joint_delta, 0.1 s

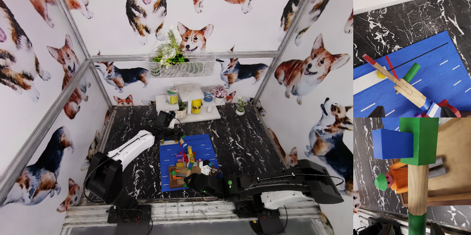R joints 80 74 36 -9 21 96, 108 19 110, 44 59 -68, -20 -67 -71, 34. L joints -30 89 67 -27 9 -18, 348 68 171, 47 -46 -76, -35 -88 32, 55. Camera -145 74 863, 66 -1 -75, -3 -100 -2

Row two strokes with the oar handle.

R532423510397519530501 L500500500500500500499
